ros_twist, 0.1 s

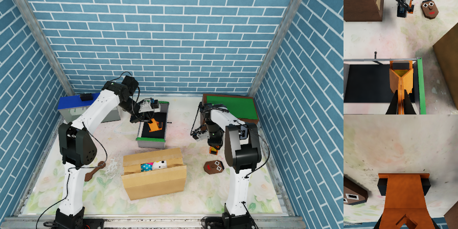R 358 -307 46, -9 -33 -94, 97 -26 0, 39. L 410 32 176, -4 -63 -77, -100 7 -1, 6. Camera -132 -48 875, 64 -2 -77, -1 -100 2

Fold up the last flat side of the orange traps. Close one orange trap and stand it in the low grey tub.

right_twist: {linear: {x: 0.000, y: 0.000, z: 0.000}, angular: {x: 0.00, y: 0.00, z: 0.00}}
right_gripper: {position: 0.000}
left_twist: {linear: {x: 0.000, y: 0.000, z: 0.000}, angular: {x: 0.00, y: 0.00, z: 0.00}}
left_gripper: {position: 0.000}
